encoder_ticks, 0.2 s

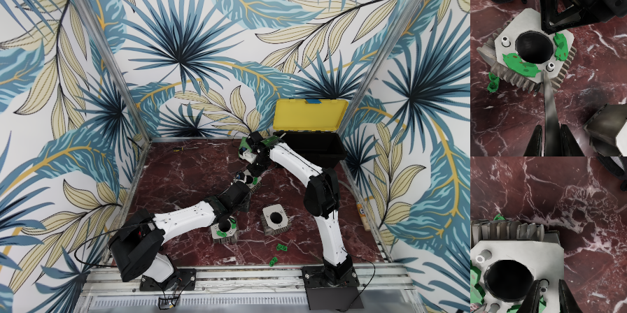R joints 32 129 119 -68 -1 -12, 412 -43 108, 15 14 -98, 69 -73 0, 19. L joints -50 87 50 -9 -12 -31, 282 14 118, 58 -40 -71, -33 -91 24, 17. Camera -102 69 880, 62 -2 -78, -2 -100 1
2407,3512,3401,1278,2034,1917,19,1476,3034,2617,1948,1914,1691,17

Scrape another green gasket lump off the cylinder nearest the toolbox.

2408,3519,3408,1273,2032,1917,0,1476,3033,2617,1945,1913,1687,0
